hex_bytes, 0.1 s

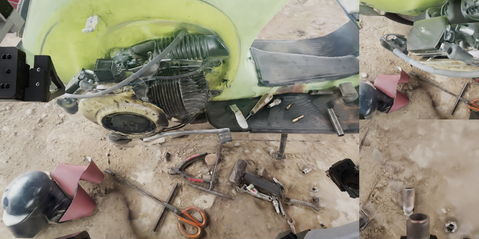R 527 653 171, 12 91 39, 51 28 -82, 19. L -257 249 213, 0 89 45, 100 0 1, 92. Camera 755, 0 86 52, 100 0 0

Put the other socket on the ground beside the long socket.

82583B8BB8188067C0F47800800800800800800000
